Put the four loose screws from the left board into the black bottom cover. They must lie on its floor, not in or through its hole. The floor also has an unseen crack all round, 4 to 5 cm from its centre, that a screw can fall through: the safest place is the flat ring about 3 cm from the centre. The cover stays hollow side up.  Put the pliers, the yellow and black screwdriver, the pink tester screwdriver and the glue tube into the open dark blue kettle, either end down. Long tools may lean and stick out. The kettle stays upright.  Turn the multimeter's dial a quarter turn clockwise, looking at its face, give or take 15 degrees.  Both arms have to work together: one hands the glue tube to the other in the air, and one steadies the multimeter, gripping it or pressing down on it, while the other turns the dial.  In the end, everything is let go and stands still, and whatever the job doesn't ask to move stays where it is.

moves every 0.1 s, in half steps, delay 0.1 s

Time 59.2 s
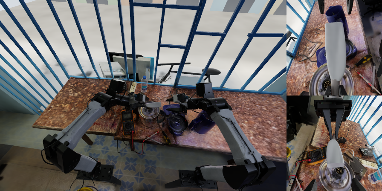C549 R532628343409536520508467594048 L507633344588546512493537407011

L500510502
L500510502
L500510502
L500510502
L500510502
L500510502
L500510502
R486500511506502498500 L500510502
R471498521510504498500 L500508502
R457502522508504500500 L500506502
R451506522504504502500
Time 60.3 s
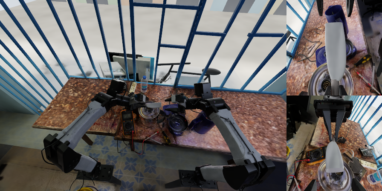C549 R528628343409536520506464593048 L508633344588547512493536407011

R455512518498504502500
R459514514494504502500
R475508513494504502500
R487506515494504502500
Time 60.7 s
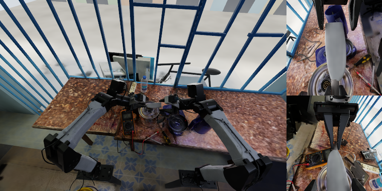C549 R521631343409537519506466594048 L508634344588547512493536407011

R495502516496504502477
R497504516498504502477
R497504514498502500487
R496506510 L498498504
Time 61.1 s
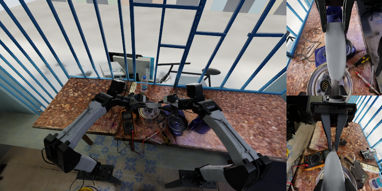C549 R521630344409536521507466594030 L508634343588547511492536407011

R496504510 L498498502
R496502508
R498498506498500502472 L500494500
R498496504 L500492500
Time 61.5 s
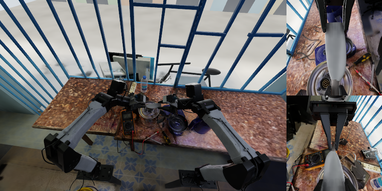C549 R521632344409537520507467594029 L507635344587549512493536407011

R500494502 L502492498
R500494502 L502492498
R500494502 L502492498
R500494502 L502492498
R500494500 L502492498
R500494500 L504492498
R500494500 L504492498
R500494500 L502492498
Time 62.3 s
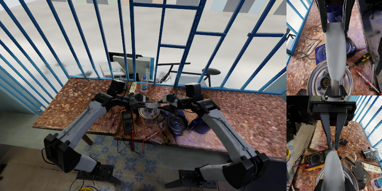C549 R521632345409537520507468594029 L507635344587548512494535407011

R500496500 L504492498
R500496500 L504492498
R500496500 L502494498
R500496500 L502494498
L502494498
L502494498
L502494498
L502494498
L502496498
L502496498
L502496498
L502496496
L502496496
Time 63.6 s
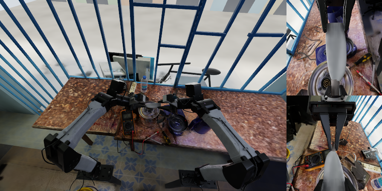C549 R521631345409536520508468594029 L507634345587548513494536407011

L502498496
L502498496
L502498496
L502498496
L502498496
L502498496500502500519
L502498496500502500519
L500500498500502500516
R502506496 L488518511496492508500
R502508496 L483526515496488510500
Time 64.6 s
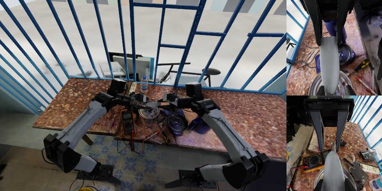C549 R521630346409535520509467594029 L509630342590543508490539408029

R502508494 L483526515494488510500
R502508496 L484528507492490510500
R502508496 L486530499488494511500
R502510490494498496490 L476522491486496509500
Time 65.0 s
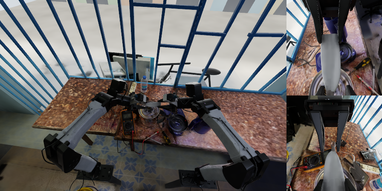C549 R521630345409535520508467594029 L509632342589545509491537408029

R501514484490498496490 L465512486486498507500
R521514483488502493490 L445502489490498504500
R541514486488506491490 L433488489494498502500
R576510494495516480490 L428486495494494502500
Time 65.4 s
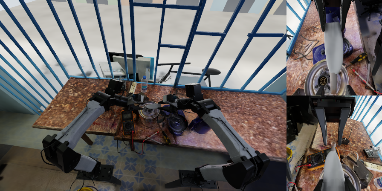C549 R524634344410540519508473596029 L500633344587549511494533406029

R604504505503526472490 L428490501492488504500
R633498508512534457490 L436516503472476507500
R649500507517538445490 L442538503452462508500
R662506504515538433490 L450560500430446509500
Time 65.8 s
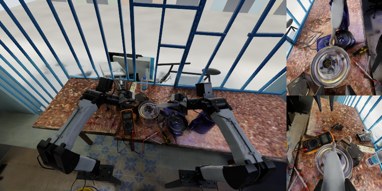C549 R545631348424553538520464591029 L491634346583553517505522403029

R672514500510538425490 L450580500412430510500
R678518491504536422490 L448592501404418511500
R681524485498534420490 L444594503400410511500
R681526479490530420490 L440594503402402509500
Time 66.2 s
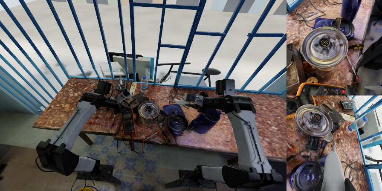C549 R572629349456570556523448582029 L484646349574565520540482410029

R681528477484526421490 L438592503406398509500
R675526476476522425490 L438594501410394508495
R671524474473518429490 L438590503414390508495
R651520471471514437490 L436590501418386508495
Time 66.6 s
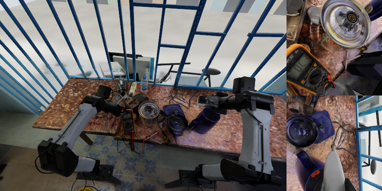C549 R599629347491582556516446583029 L475661351560577521576453454025

R635520469471510445490 L432588501422384508500
R607518473474506457490 L430588501428380509500
R589514480478504465490 L428588501434378511500
R557512485483502477490 L428590501440374511500
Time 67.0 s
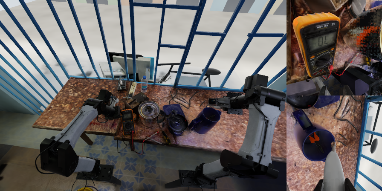C549 R614630345509586549509450586029 L465673351547586521586450510023

R533512488487500485490 L424592500443372513500
R519512489490500492490 L426592500449370512500
R514510491492502494490 L430594499453370514500
R514510493492502496490 L436598495457372514500
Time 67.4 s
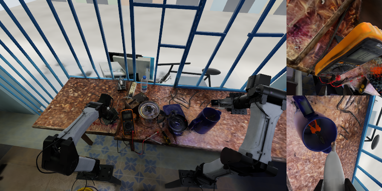C549 R617630344512587547506452587029 L454686350531593520565464567023

R512510493492502496490 L442598493459376514500
R510508496494502498490 L453592484463384514500
R506508498 L461588478465392514500
R504504498 L471562479475422511500
